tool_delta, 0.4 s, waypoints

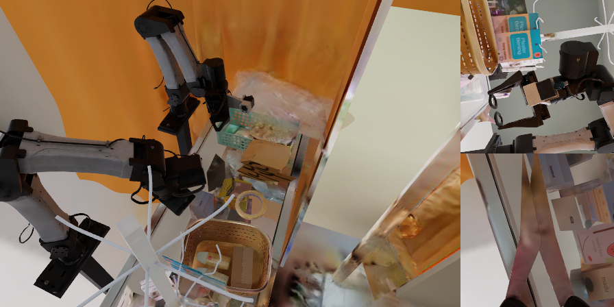R -151 696 426, 1 94 33, 79 20 -59, 70. L -40 616 644, -4 -5 -100, -14 -99 5, 60. Camera 820, 0 77 64, 100 0 0

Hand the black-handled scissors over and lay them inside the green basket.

R552470477541515554459 L500500500500500500499
